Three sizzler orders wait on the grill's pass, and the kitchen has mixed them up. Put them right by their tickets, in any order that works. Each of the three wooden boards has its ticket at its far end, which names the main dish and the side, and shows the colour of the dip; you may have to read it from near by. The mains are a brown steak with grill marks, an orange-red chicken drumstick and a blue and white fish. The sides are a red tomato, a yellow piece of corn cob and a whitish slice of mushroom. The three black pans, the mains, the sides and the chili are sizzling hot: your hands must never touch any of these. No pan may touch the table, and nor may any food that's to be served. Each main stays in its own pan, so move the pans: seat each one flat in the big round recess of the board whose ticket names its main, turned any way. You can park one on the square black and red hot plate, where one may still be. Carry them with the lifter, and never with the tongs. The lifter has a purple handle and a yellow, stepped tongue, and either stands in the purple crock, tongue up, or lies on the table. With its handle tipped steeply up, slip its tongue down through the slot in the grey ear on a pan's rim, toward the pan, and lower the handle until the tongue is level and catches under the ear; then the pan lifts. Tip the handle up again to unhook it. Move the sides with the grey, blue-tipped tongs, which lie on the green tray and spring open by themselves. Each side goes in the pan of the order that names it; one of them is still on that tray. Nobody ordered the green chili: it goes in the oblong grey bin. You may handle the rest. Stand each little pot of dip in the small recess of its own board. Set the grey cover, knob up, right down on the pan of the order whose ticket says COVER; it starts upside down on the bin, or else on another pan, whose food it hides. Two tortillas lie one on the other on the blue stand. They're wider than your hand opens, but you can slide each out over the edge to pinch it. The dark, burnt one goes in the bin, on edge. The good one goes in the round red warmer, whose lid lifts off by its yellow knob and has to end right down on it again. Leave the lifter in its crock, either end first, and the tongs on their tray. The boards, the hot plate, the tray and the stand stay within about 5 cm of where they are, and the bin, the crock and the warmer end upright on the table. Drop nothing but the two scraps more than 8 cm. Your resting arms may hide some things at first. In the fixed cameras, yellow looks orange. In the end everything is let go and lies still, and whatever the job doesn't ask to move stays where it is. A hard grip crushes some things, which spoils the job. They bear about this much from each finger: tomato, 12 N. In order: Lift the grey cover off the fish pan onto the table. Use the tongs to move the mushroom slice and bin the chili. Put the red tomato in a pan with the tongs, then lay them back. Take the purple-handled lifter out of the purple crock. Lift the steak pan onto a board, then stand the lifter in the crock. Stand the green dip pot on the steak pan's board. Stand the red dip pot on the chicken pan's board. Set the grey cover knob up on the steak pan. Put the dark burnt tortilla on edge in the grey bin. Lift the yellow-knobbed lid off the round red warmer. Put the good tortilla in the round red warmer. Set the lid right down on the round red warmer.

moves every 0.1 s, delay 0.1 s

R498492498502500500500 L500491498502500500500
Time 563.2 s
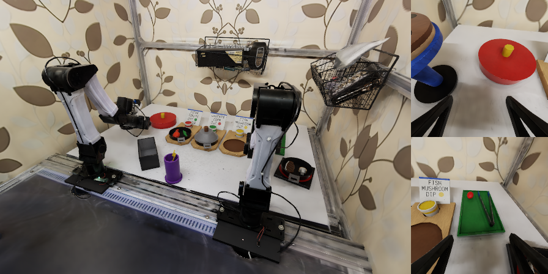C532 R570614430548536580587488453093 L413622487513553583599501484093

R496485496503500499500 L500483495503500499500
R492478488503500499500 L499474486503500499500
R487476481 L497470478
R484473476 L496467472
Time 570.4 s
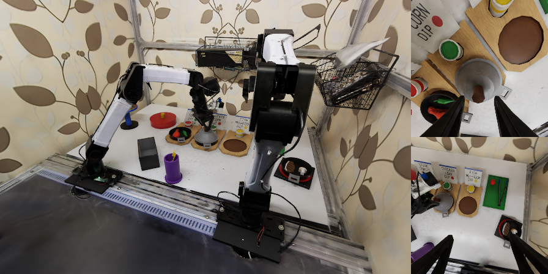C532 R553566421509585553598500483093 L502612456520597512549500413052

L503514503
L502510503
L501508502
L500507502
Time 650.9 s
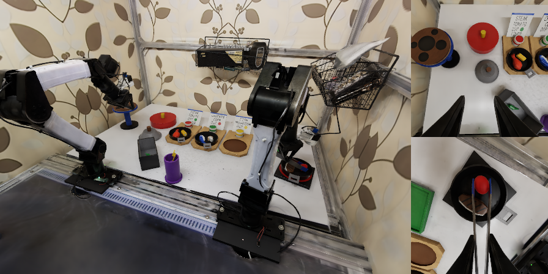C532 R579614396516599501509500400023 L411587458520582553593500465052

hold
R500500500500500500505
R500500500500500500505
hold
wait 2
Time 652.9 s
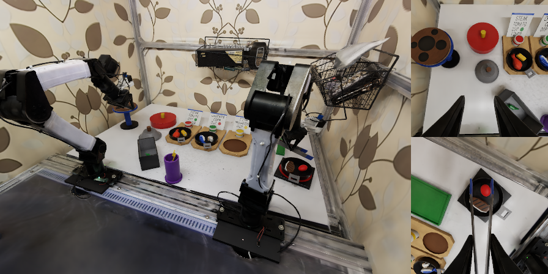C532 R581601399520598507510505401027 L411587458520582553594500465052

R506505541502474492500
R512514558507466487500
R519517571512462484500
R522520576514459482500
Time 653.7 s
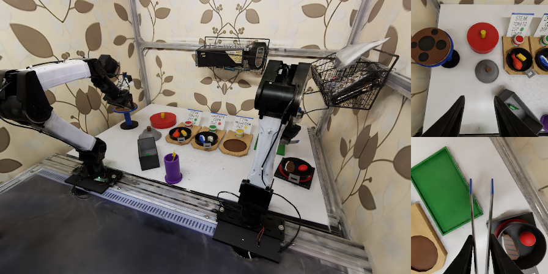C532 R589614428528591530568503426027 L411587458520582553594500465052

R516511582519459483500
R511509564517469487500
R509503550516477490500
R506494537514486492500
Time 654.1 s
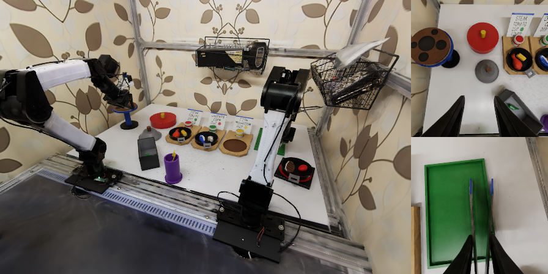C532 R592626445524585547589500454027 L411587458520582553594500465052

R504493527512491495500
R503493519509495497500
R500495515507496499500
R499496511506497500500
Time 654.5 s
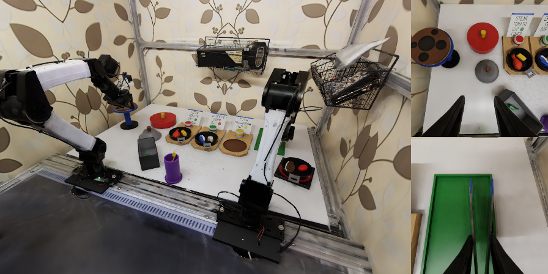C532 R593626450525580554592497461027 L411587458520582553594500465052

R498497510505497501500
R498497509505497501500
R498498509504497501500
R498498508504498501500
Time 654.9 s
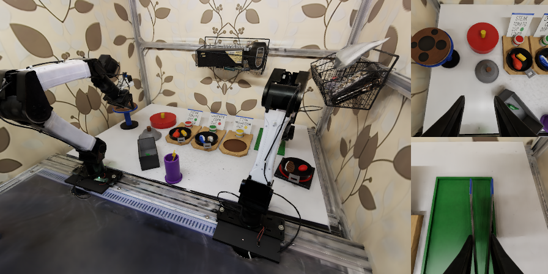C532 R593625451525579556592498462027 L411587458520582553594500465052

R499499505503499501500
R500498503
R500498502
hold
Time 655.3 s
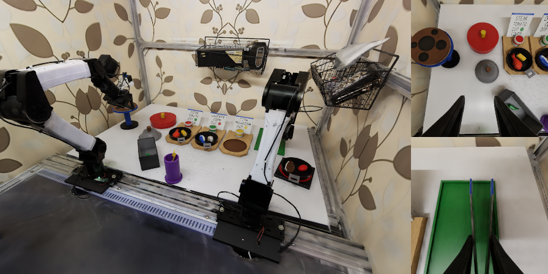C532 R593625453523577559593500464027 L411587458520582553594500465052

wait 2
R500503499
R499507500
R499512500
R499516500
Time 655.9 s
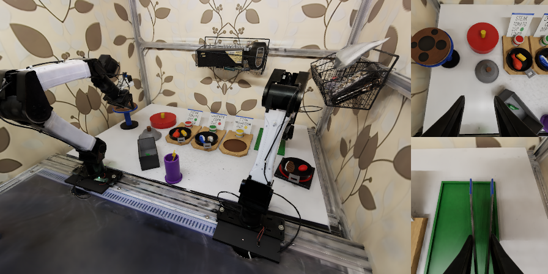C532 R593625453523577559593500464027 L411587458520582553594500465052

R499516499
R500513500
R500508501
R501504501
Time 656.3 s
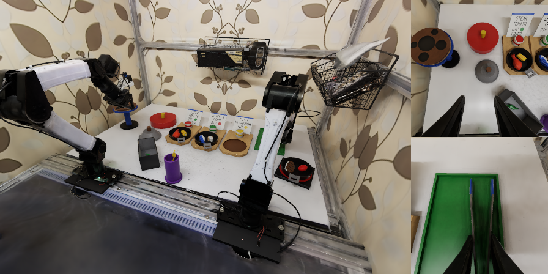C532 R593630452523578558593500464027 L411587458520582553594500465052

R501502501
hold
hold
R499502499
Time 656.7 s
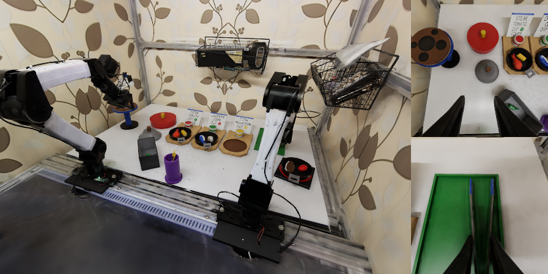C532 R593631453523577559593500464027 L411587458520582553594500465052

R499502499500501500514
R500502499500501500514
R500501499500501500508
hold
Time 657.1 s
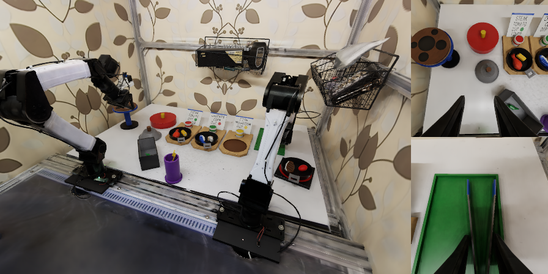C532 R593631453523577560593500464041 L411587458520582553594500465052

R500502499
R500502498
R501501498
R501501498
R500501499
hold
R501489502502500499500 L504499496501501501500
R503477504504500497500 L507497492501503501500
R503466505507500496500 L515497483499508503490
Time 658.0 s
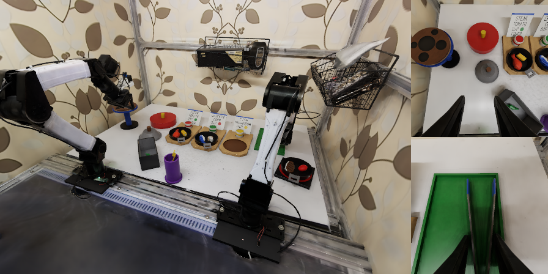C532 R593631453523577559593500463042 L412587458521582554593500464052

R504455507509500495500 L521498474496512505490
R503452506508500496500 L531500462492518508495
R502455504505500497500 L536498455490521510500
R497464496500500500500 L541498447488524513500
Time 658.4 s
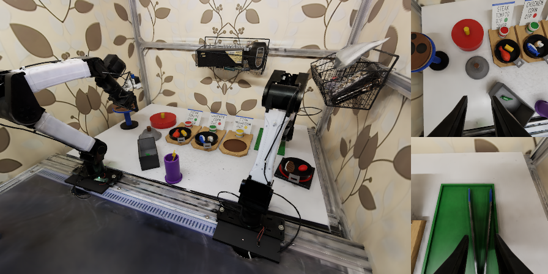C532 R593624454525574563593499463042 L422586449527584546585502447042

R493468491497500501500 L541500443487525515500
R483462477497500501500 L539504441487525516500
R474455466498499501500 L537506442488524516500
R463451454 L537508443488524516500
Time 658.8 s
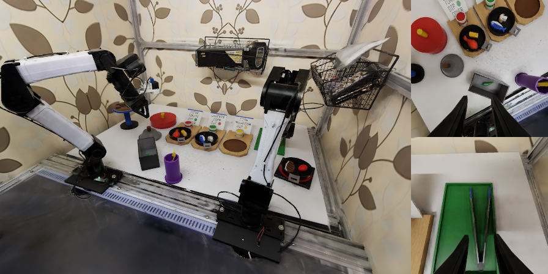C532 R591618449525576560593499463042 L440585431529592526560504420042

R455455446498498501500 L538510444489524516500
R452461442496498502500 L540512445489525516500
R452464441495498503500 L540514444489526515500
R453467439494499503500 L538514447489525514500
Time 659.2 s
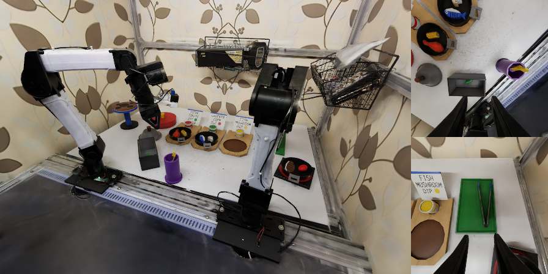C532 R579603434524575561593499464042 L457589413520598508531502405042

R452469438493499503500 L535513449489524513500
R455474440493499504500 L527510458491521511500
R458479441492500504500 L520508464492519510500
R466486448492501504500 L509506474494514508500
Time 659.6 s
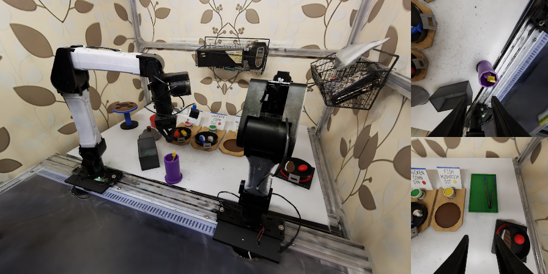C532 R566590418523576561594500466042 L471593398510599496507495400042

R471489455492501503500 L503504481495511507500
R480495468492501503500 L497502489497507506500
R487497478492501503500 L494501493498504505500
R493496487495501502500 L493501495498503505500
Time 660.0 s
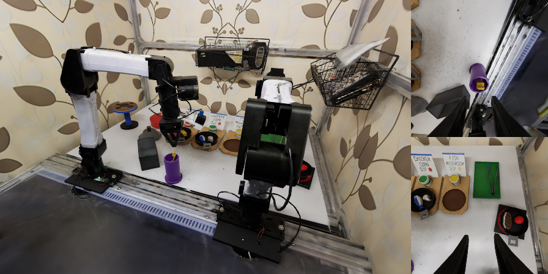C532 R558588407520581555594500466042 L475594393507599492498492400042

R496493492 L492502496498502505500
R497492495 L493502496498502505500
R497490497 L493502496499501505500
R497489498 L494502497499501504500
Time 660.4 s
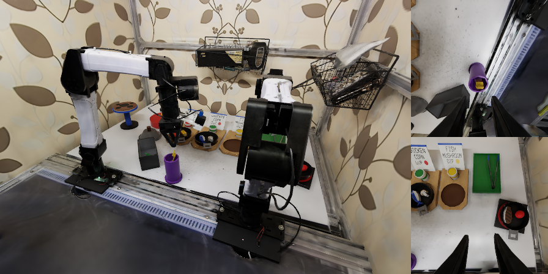C532 R557590404519584551594500465042 L475594393506599491497491400042

R498489499 L496501498
R498491499 L497500499
R499494499
R499497498
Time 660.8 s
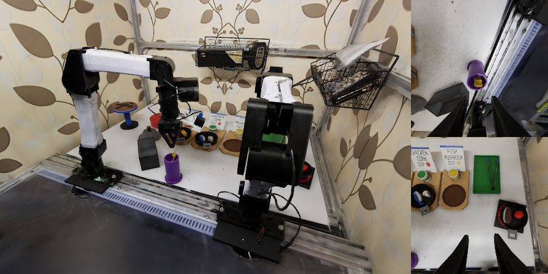C532 R557588404519583552594500465042 L473594392503599490497490401042

R500498499
hold
hold
hold
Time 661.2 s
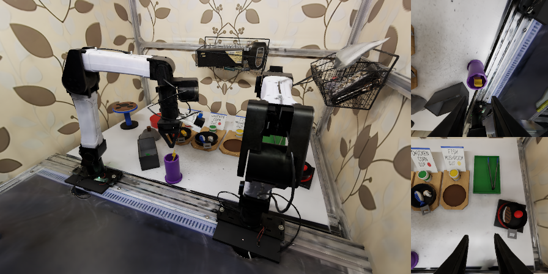C532 R556587404519583552594500465042 L473594392502599490496490401042

L501504500502502500500
L501507500504504499500
L501517500507507499500
L501527502510510500500
L501529504509508500500
L504526505508506498500
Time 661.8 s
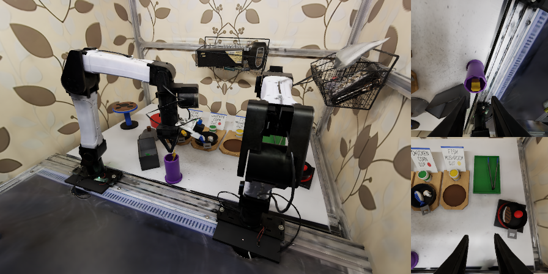C532 R556587404519583552594500465042 L472599390500600494489494401042

L505522506506503497500
L505520506504501498500
L505515505503500498500
L504511505503500498500
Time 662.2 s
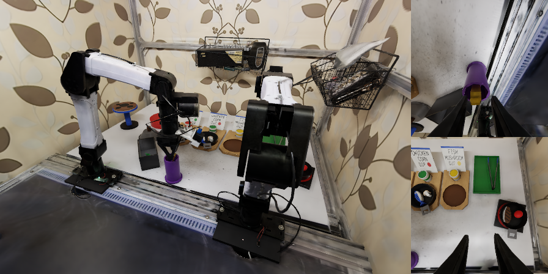C532 R556587404519583552594500465042 L472605390500600497485497401042

L503509504
L501507504
L501506504502500499460
L500506504502500500460
